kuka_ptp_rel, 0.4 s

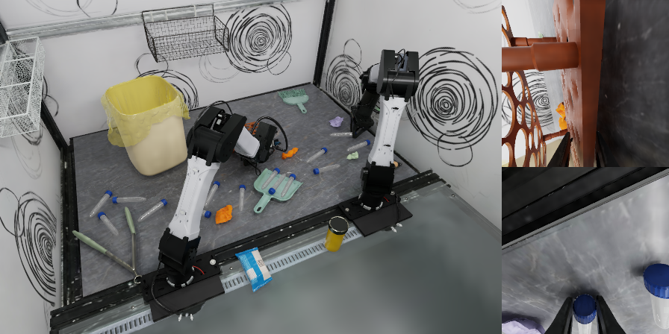R joints -33 116 78 -54 -8 80, 313 -483 16, 5 13 -99, -92 40 1, 20. L joints -52 129 74 10 -43 57, 402 -35 25, 86 0 -51, -51 3 -86, 21. Camera -439 297 792, 66 -29 -69, -40 -92 0

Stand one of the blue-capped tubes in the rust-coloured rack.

R: PTP_REL {A1 0.06, A2 -3.58, A3 3.52, A4 -6.31, A5 -0.49, A6 -0.98}
R: GRIP(6.9)
L: PTP_REL {A1 0.04, A2 -0.03, A3 0.38, A4 -0.94, A5 0.25, A6 -0.57}
L: GRIP(24.0)
